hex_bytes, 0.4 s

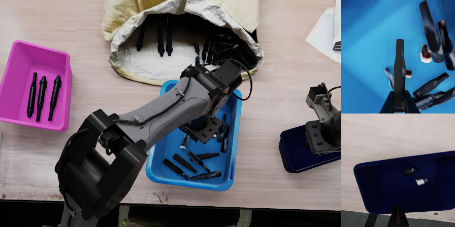R 344 726 211, 0 100 -1, 99 0 14, 0. L 57 760 255, -1 100 -1, 75 0 -66, 15. Camera 812, 0 93 37, 100 0 0

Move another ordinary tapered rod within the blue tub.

800800800800800800FFF8EA6417EC7D08B1E09FFF
